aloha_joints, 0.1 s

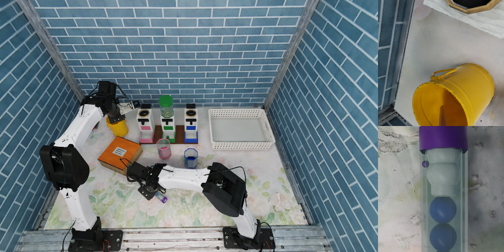R joints 66 115 84 -40 6 12, 194 107 48, 22 26 -94, 80 -60 1, 25. L joints -6 114 111 -52 -5 67, 512 270 204, 58 4 -82, -77 -30 -56, 7. Camera -120 -62 867, 64 -1 -77, -1 -100 0
[-0.104, 1.992, 1.936, -0.909, -0.095, 1.177, 0.07, 1.160, 2.013, 1.474, -0.691, 0.104, 0.215, 0.27]

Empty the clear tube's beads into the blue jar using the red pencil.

[-0.143, 1.877, 1.811, -0.771, -0.137, 1.196, 0.00, 1.103, 1.894, 1.432, -0.727, 0.147, 0.243, 0.10]
